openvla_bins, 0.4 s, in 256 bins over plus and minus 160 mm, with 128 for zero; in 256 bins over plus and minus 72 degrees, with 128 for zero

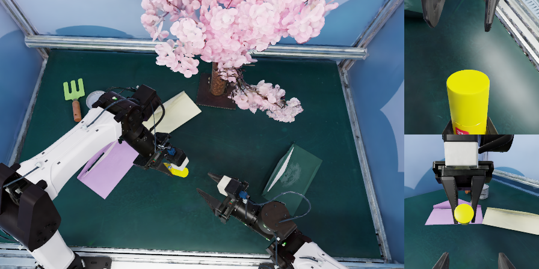R 13 124 678, -82 -50 29, 57 -73 37, 46. L -78 91 715, 56 64 52, -52 77 -38, 24. Camera 843, 2 -41 -91

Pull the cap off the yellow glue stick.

121 131 124 129 126 125 122 128 128 128 129 128 128 0
